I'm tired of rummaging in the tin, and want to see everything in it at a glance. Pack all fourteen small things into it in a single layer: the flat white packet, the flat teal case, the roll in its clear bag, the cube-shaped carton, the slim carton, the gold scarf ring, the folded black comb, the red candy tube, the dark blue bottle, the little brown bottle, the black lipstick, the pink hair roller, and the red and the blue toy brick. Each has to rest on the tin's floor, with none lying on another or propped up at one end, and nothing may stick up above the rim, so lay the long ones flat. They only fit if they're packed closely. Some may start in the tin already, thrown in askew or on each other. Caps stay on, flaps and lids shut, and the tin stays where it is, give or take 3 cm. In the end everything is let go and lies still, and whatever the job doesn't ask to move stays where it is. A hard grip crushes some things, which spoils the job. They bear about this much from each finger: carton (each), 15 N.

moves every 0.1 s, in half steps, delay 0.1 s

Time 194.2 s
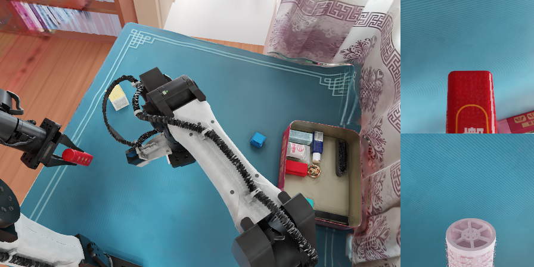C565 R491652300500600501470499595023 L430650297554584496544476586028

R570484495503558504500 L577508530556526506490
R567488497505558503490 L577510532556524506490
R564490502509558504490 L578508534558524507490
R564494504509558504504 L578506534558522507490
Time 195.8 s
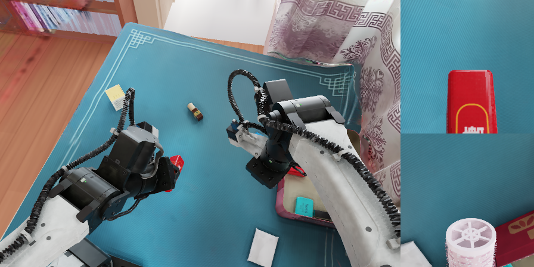C565 R538649287502600496571502570024 L485653290541583538589454504028

R567502499508556500504 L590476546557502510490
R567502499508556500500 L594478543557502510490
R569504499508556500490 L598474542556504508490
R569506499510556500490 L602468542556504506490
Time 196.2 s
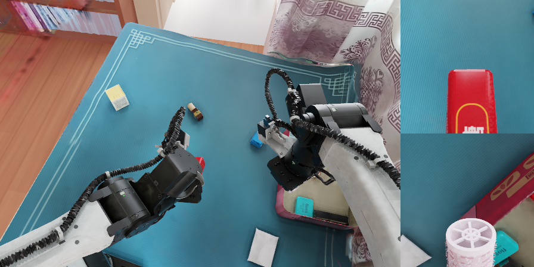C565 R549649285501600496587501549024 L497655289536580548593467485028

R569506499510556500504 L610458542558506503490
R569506499510556500500 L618454541558508503490
R569506501510556498490 L619456536558510503490
R548506505508540499490 L588458536546504497490
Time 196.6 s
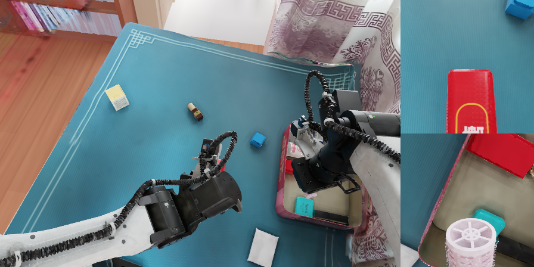C565 R560649282501600496597500523024 L510657288532575558594483470028

R546508506508538499504 L579464532542504496490
R548510505510538498500 L575468529538502495490
R547510503510536498490 L576472524534502496490
R547512503510534498490 L568480518527504493490
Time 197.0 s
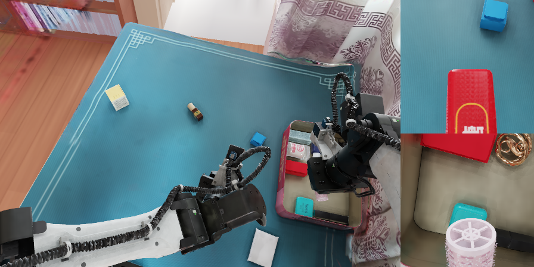C565 R567650281500600496600500504024 L518657289530570565592496462028

R538510507510530498504 L556484518523502492490
R534510510510526498500 L548490517520500490490
R532510508510524498490 L548490515519500490490
R524510510510518498490 L544484516518500486490
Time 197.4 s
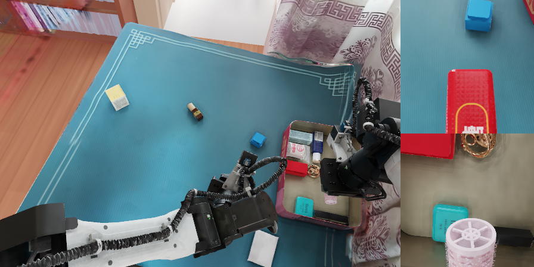C565 R573651280500600496599500490024 L522660288529568567591503458028

R520512508508516499504 L542476518515498485490
R518514507508514499500 L538474519515496483490
R520518506506514499490 L536476520515496483490
R519520504506514499490 L534478518513496483490
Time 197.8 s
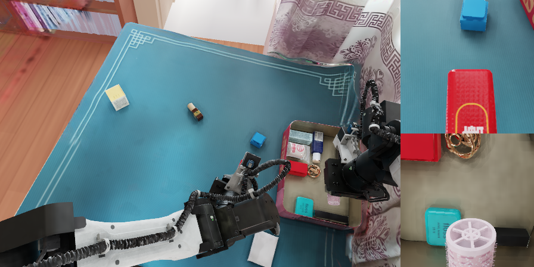C565 R575652279500600496599500485024 L523660288530568567590503457028

R518516507506512499504 L534478518513496483490
R514514508506510499500 L531478514511496484490
R510512510506508499490 L529476513509498484490
R510512510506506499490 L524478510508498486490
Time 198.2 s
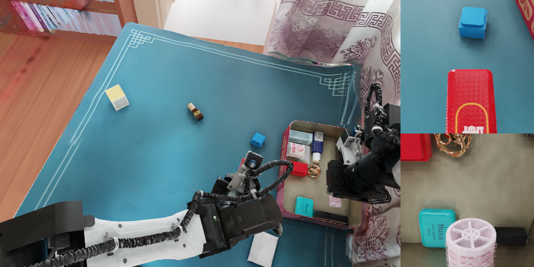C565 R576653279500600496598499482024 L525659290530565570591503458028

R510512510506506499504 L518484507504500489490
R510512510506506499500 L511492502503500493490
R508510509506506499490 L504498499
R505506507
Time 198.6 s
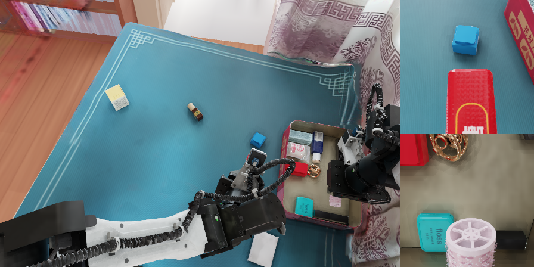C565 R576654279500600498598499480024 L528657291533561572591500459028

R501502504502502500504 L498504498
L496506499
R500500500500500500490 L496506499
L496506499
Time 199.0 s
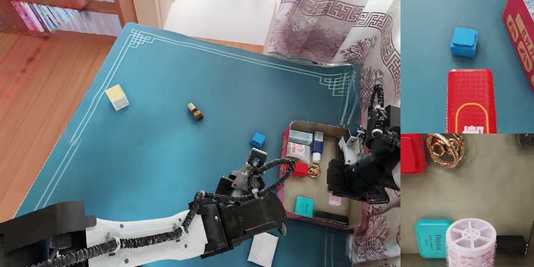C565 R577654280500600499598499479024 L528656291533561572591499459028

R500500500500500500504 L496506499
L496504499
R500500500500500500490 L496506499
L496506499
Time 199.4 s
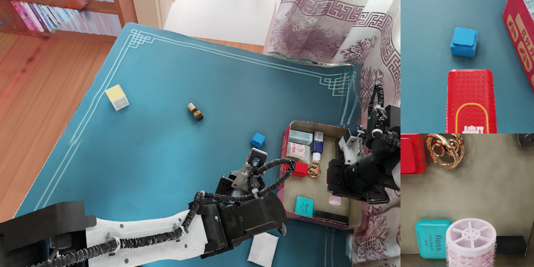C565 R577654280500600499598499479024 L528656291533561572591499459028

R500500500500500500504 L496506499
L498504498
R500500500500500500490 L498506498
L498504498
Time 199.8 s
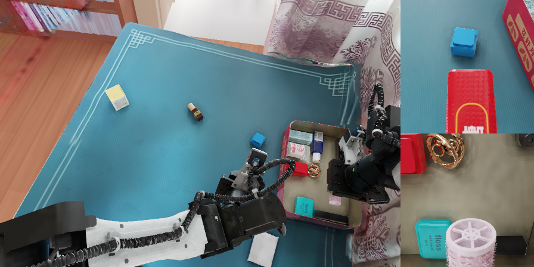C565 R577654280500600499598499479024 L528656291533561572591499459028

R500500500500500500504 L498504498
L498502498
R500500500500500500490 L498504498
L498504498
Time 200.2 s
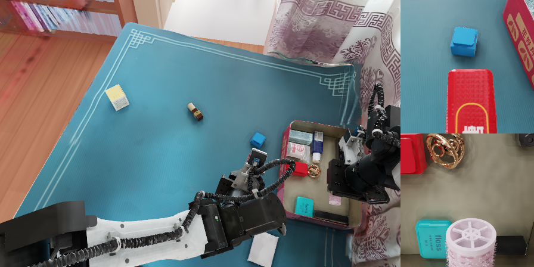C565 R577654280500600499598499479024 L528657291533561572591499459028

R500500500500500500504 L498504498
hold
R500500498500500500490
hold
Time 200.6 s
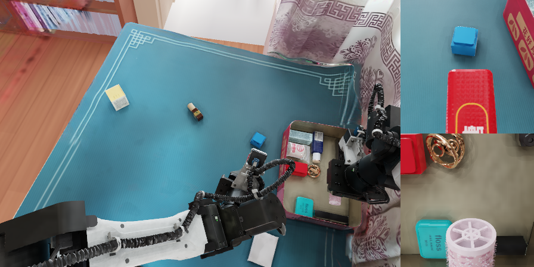C565 R577654280500600499598499479024 L528657291533561572591499459028

R501514506502500500504 L502512500500500498490
R504530511506500497500 L506522501501500494490
R504546511504500499490 L506536501501500494490
R502554510 L511540502500500492490
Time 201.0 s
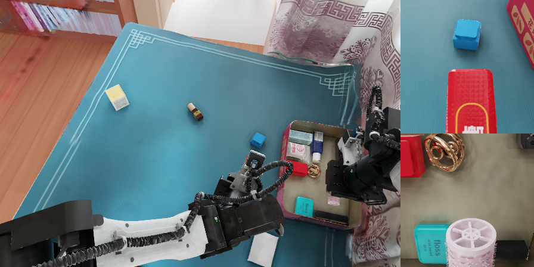C565 R577657280501600500598499479024 L527660290532562572591501459028

R501554506500500500504 L511536502500500492490
R500554500496500501500 L508530500501500494490
R500544498494500501490 L509516502500500492490
R500530500 L513500502500500492490
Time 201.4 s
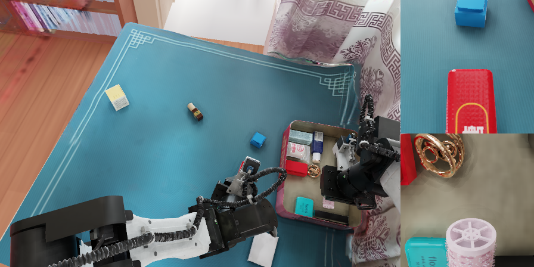C565 R577663280501600500598500479024 L525669290530563571591503459028

R500518502498500500504 L515492503502500489490
R500516502 L515490503502500491490
R500516500496498501490 L513490502500500492490
R500514498 L511492502501500494490
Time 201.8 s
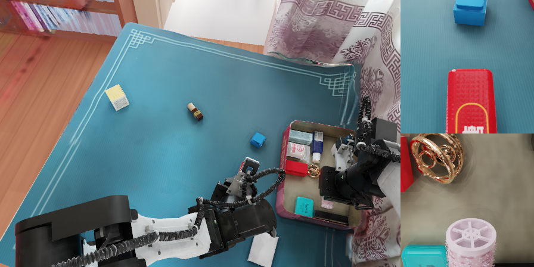C565 R577665280501600500598499479024 L526669290531563572591502459028

R500510498496498501504 L511492502501500494490
R500512502500498500500 L511496502500500492490
R501518506502498498490 L511500502500500492490
R501516506 L508502500
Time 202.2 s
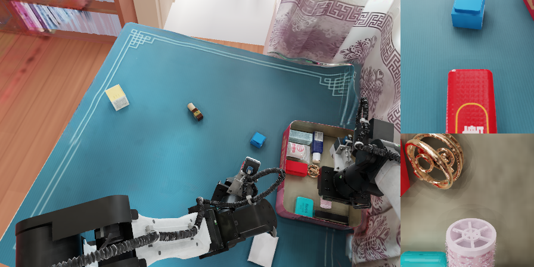C565 R577667280500600500598500479024 L527669290532561572591501459028

R501518504502500500504 L504508501
R501516504 L500512500
R500518502502498500490 L500514498
R500518502500498500490 L498514498
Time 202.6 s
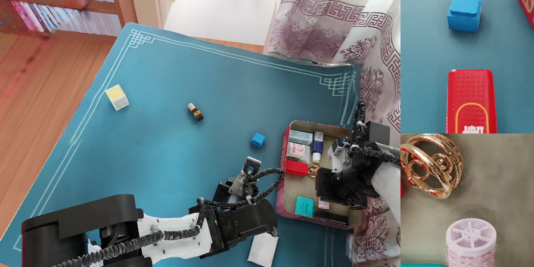C565 R577670280501600500598500479024 L527670291533561572591499459028

R500518498498500500504 L498514498498500500490
R499518496 L498512498
R499512496498498500490 L498510498
R500506498 L498508498
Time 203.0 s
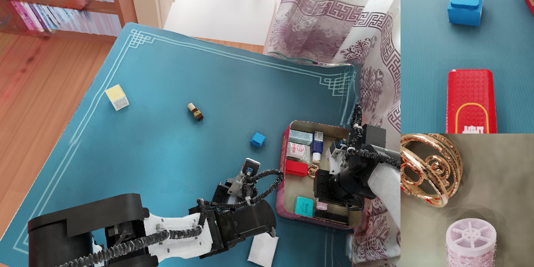C565 R577672280500600499598500479024 L527671290533561572591500459028

R500502500500500500504 L500504498
L500504498
R500500500500498500490 L500504498
L500504498
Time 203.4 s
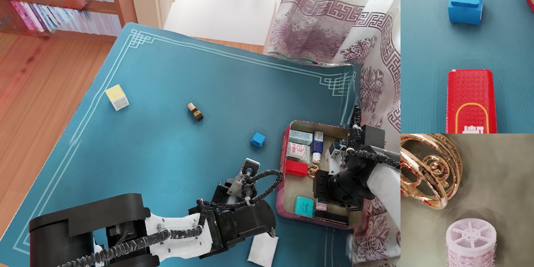C565 R577673280500600499598500479024 L527672290533561572591500459028

R500500500500498500504
hold
R500500500500500500490
hold
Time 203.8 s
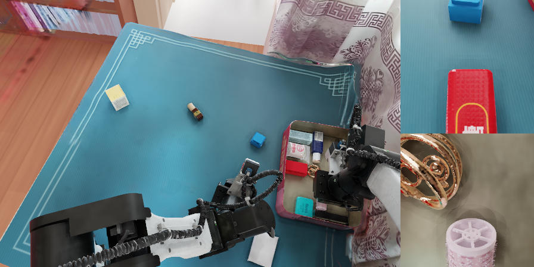C565 R577673280500600499598500479024 L527672290533561572591500459028

R500500500500500500504
hold
R500500500500500500514 L500500500500500500515
R500500498500500500509 L500500500500500500515
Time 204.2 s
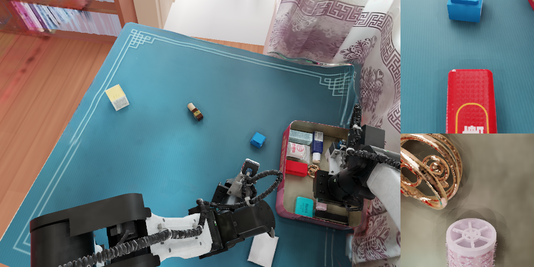C565 R577673280500600499598500479025 L527672290533561572591500458029

L500500500500500500510
hold
hold
hold
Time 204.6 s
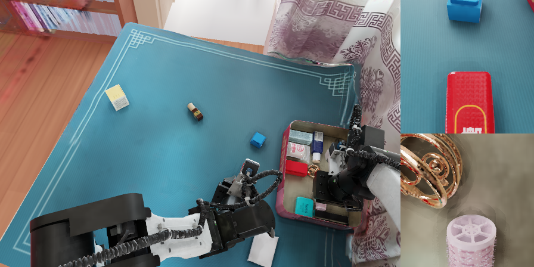C565 R577673280500600499598500479033 L527672290533561572591500458041

hold
R501478504 L498482500
R501458506 L496462501500500502500
R498426502502496498500 L495436497497502505500
R496396499502492498500 L497408494497502505500
R480386490504478497507 L487386509491508506500
R466386480505464495507 L469380520485512509500
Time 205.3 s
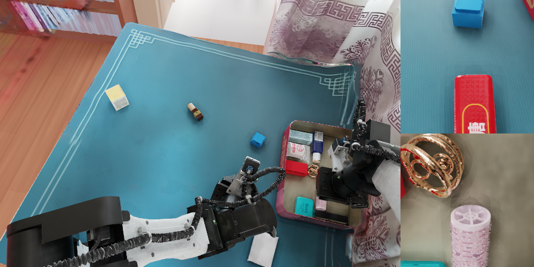C565 R577667281500600500598500480034 L526665290533563570591500458041

R454412462497458496510 L439416530479514518506
R450436451491456498506 L420448538477516527506
R455452445487458498500 L414478531476520533500
R462460448489460498506 L418486528476524533500
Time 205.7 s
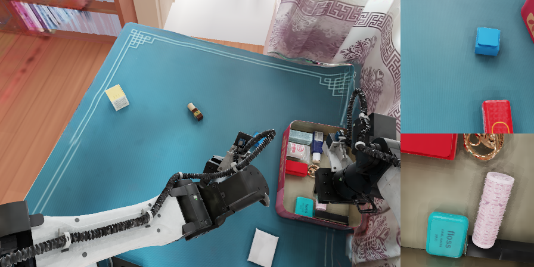C565 R571656278501600502600499498045 L518653296532570564590499456047

R462466452491460498506 L425476533479526526500
R464472452493462497500 L432466537481526520500
R465476454493462495507 L434466537483526517508
R465478456495462495507 L433468535485526515508
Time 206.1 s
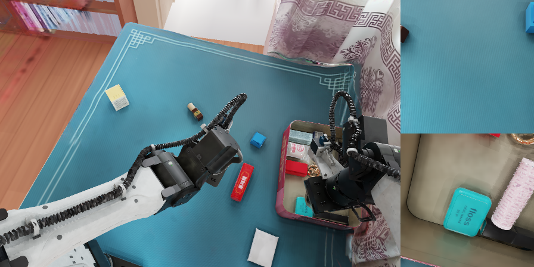C565 R565653274501600500599499517052 L505653304525581553587505452049

R467478457495462495500 L433470535485526515500
R479480463495472495500 L457470520490524510500
R481482463495472495507 L457470520488526512500
R478484461495470493507 L450476524486526513500
